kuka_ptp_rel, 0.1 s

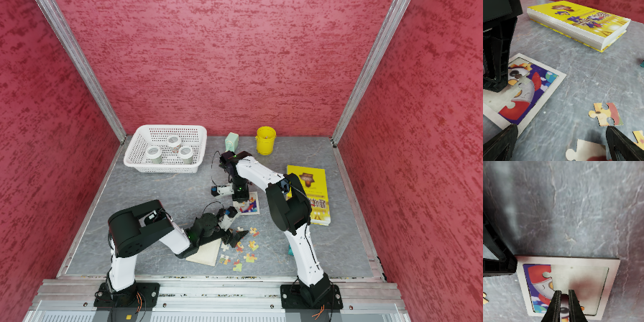R joints 34 128 104 -68 0 -61, 346 -65 35, -4 -2 -100, 100 9 -4, 8. L joints -55 115 32 59 3 -2, 249 -63 19, 49 -77 -41, -83 -55 5, 93. Camera -118 -66 866, 63 0 -78, 1 -100 1

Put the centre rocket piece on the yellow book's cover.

R: PTP_REL {A1 -1.91, A2 -1.56, A3 -1.44, A4 0.04, A5 0.06, A6 -1.77}
R: GRIP(0.9)
L: PTP_REL {A1 0.12, A2 0.18, A3 0.01, A4 0.32, A5 0.15, A6 -0.04}
L: GRIP(93.1)
